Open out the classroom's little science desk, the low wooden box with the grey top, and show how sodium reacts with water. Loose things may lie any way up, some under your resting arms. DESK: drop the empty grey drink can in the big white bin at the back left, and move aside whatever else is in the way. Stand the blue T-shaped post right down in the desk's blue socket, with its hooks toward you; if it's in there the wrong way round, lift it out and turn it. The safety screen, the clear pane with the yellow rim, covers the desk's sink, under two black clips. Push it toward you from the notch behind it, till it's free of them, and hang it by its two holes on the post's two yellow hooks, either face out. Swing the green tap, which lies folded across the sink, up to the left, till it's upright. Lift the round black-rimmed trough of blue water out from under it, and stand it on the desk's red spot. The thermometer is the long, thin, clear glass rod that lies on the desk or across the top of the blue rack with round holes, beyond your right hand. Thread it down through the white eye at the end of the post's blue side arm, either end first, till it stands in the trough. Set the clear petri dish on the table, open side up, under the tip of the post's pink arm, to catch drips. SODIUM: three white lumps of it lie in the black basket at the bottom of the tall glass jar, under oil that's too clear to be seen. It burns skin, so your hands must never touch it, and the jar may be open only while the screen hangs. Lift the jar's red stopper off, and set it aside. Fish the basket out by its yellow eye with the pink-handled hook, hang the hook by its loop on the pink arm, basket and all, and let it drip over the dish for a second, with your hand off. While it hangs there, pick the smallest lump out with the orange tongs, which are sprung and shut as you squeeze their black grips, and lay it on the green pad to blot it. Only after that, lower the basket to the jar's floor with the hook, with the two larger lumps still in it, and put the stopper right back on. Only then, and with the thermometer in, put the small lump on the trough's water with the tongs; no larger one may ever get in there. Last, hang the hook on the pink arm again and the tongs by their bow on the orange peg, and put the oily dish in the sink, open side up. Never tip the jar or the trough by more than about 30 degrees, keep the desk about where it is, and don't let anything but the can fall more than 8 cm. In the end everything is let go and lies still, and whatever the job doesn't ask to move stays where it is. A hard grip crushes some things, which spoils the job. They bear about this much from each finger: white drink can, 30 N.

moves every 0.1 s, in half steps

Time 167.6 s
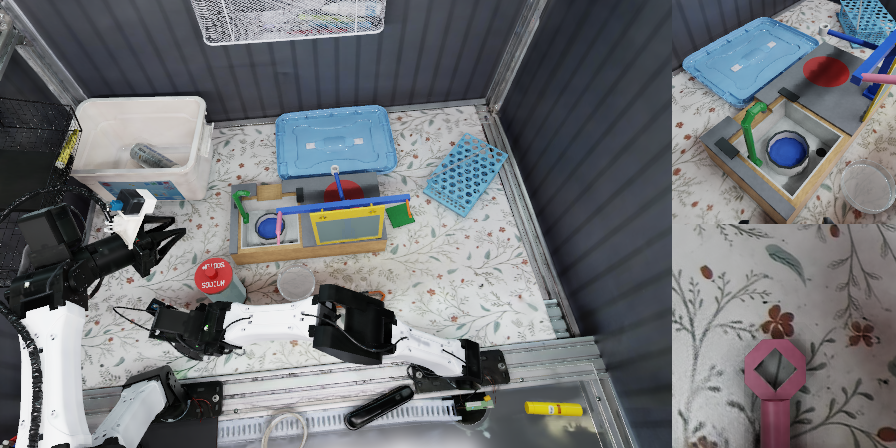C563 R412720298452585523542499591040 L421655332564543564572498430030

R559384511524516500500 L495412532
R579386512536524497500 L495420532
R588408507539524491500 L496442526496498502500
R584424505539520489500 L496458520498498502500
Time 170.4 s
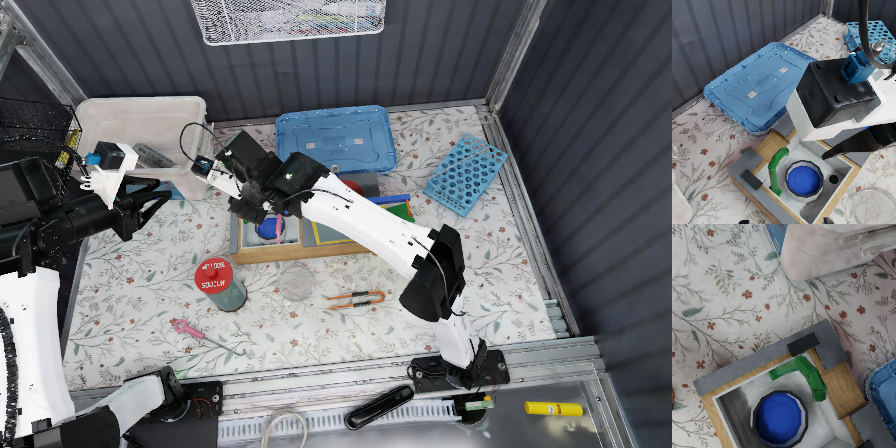C563 R445666353449577539536478591022 L420639339563543565572500431030

R507544541487492493500
R508548547488490495500
R503546564492488499500
R504556571490490499500
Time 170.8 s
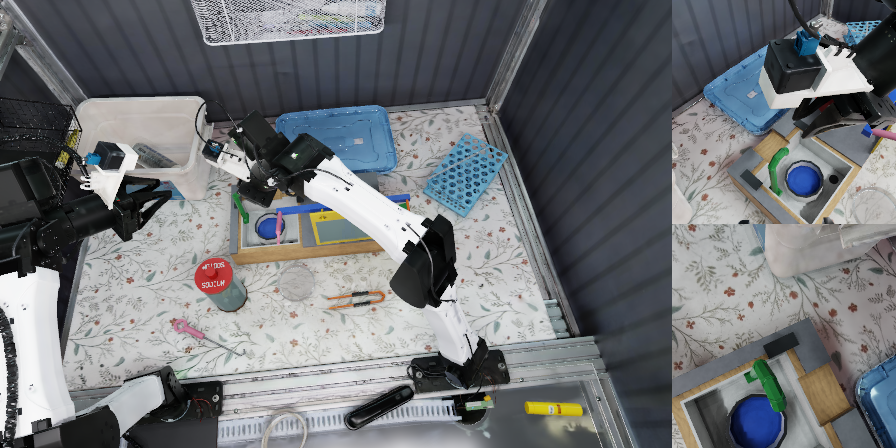C563 R448670362448578535535482592022 L420639339563543565572500431030

R512566571488494497500
R513566567486496497500
R505552543488494497500
R509568517483498493500
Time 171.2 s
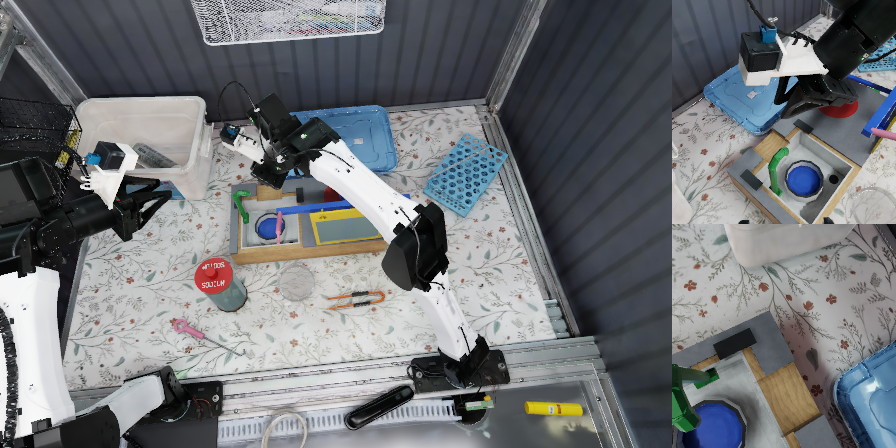C563 R451676375449579534538485591022 L420639339563543565572500431030

R518588499477502486500
R525606494471504482500
R526622478468506477500
R523624464468506475500
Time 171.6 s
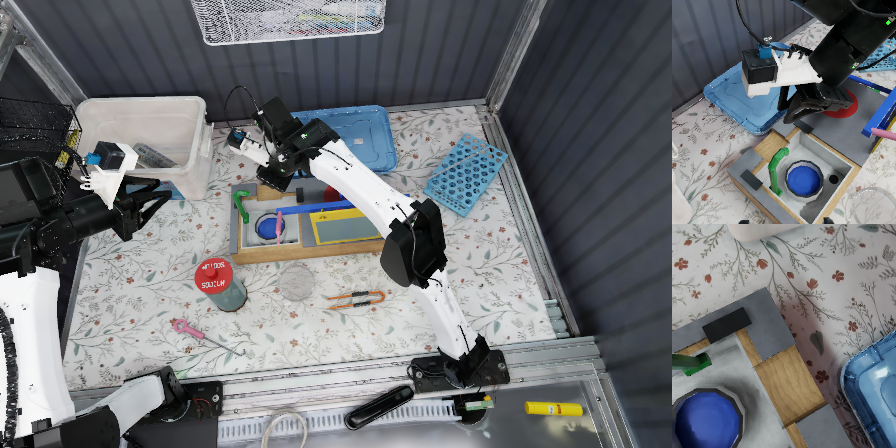C563 R454684375454584529539490592022 L420639339563543565572500431030

R523610460470506477500
R519588465475506482500
R516568473481506484500
R514562473483504485500
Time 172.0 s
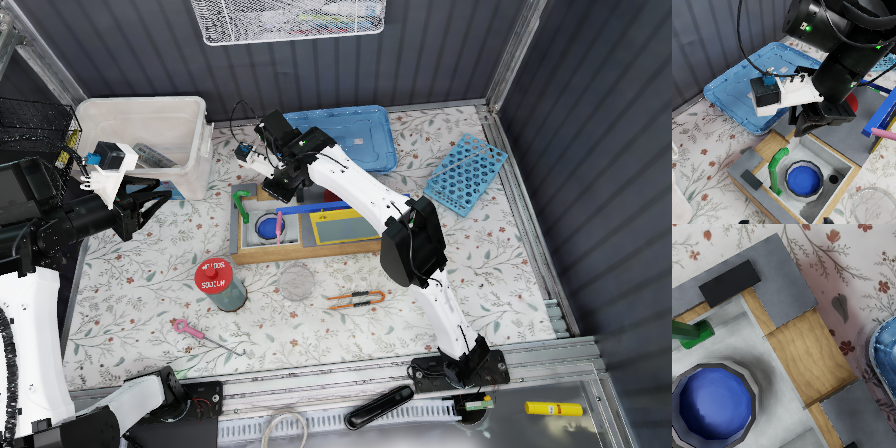C563 R457692372459588523541495591022 L420639339563543565572500431030

R512558473485502485500
R510560471485500485500
R511560469485500485500
R511558469485498485500
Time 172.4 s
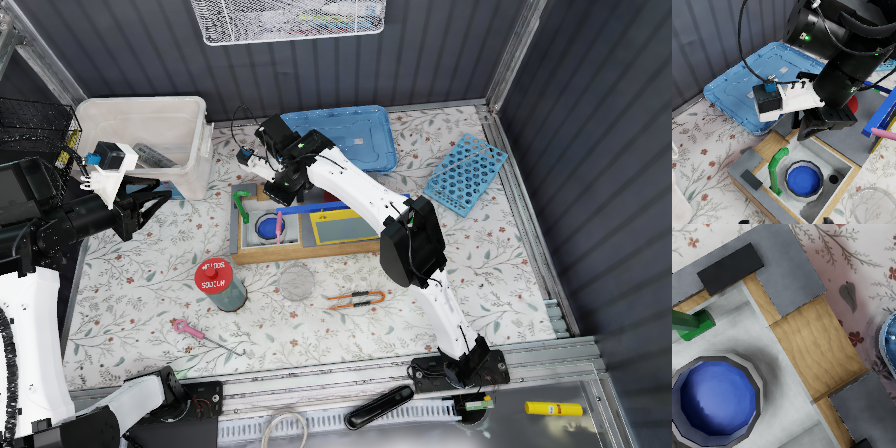C563 R457695370462590521542496591022 L420639339563543565572500431030

R511556469485498485500
R510554471485498487500
R510552473487500487500
R508550475487500487500
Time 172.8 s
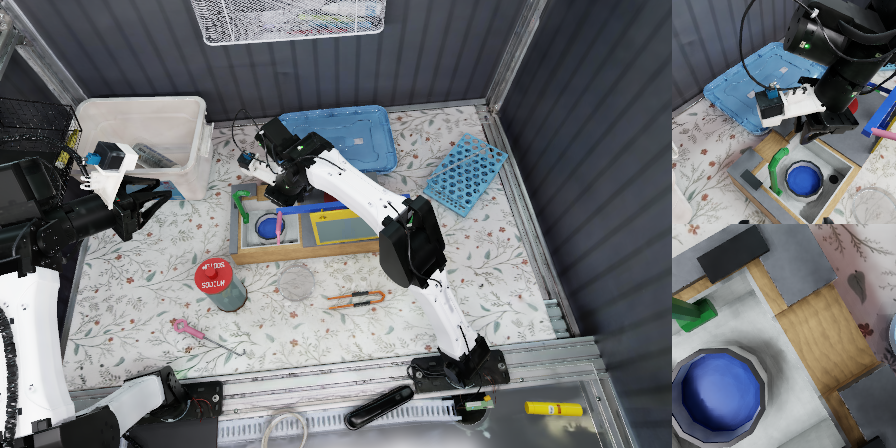C563 R458697369463591520542497591022 L420639339563543565572500431030

R506542476489498489500
R506538480491498489500
R506538480491498489500
R506538480491498489500
R505536482491498491500
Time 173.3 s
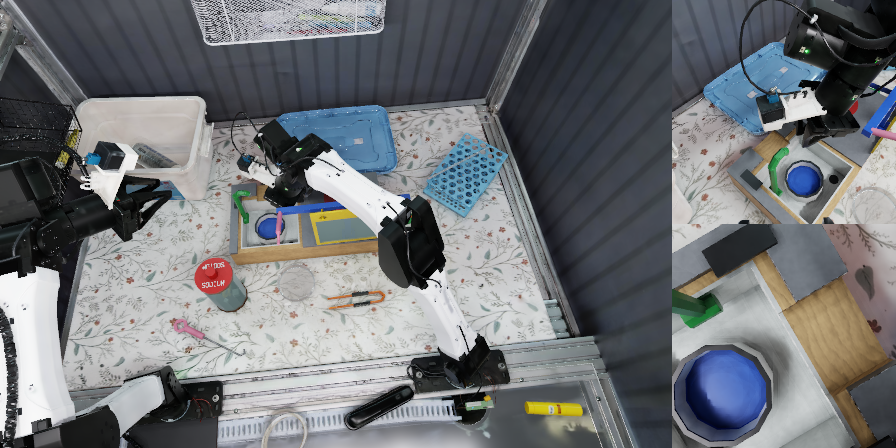C563 R458698368464592518541498591022 L420639339563543565572500431030

R507532487493500491500
R507522493495500494500
R504508498
hold
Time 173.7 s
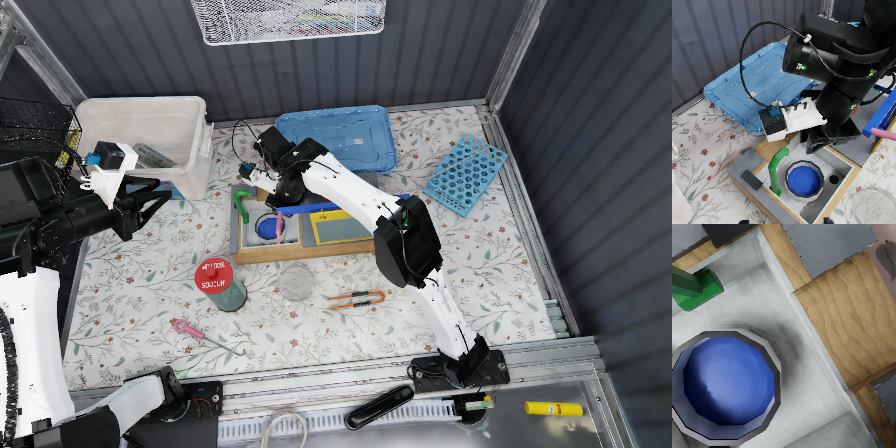C563 R459703366468594515541500591022 L420639339563543565572501431030

R498494502
R498494502
R498494502
R498494502
R498494502
R498494502
R498494502
R498494502
R498494502
R484512505504498504500
R473526508505494506500
R471530508505494506500
R477544506
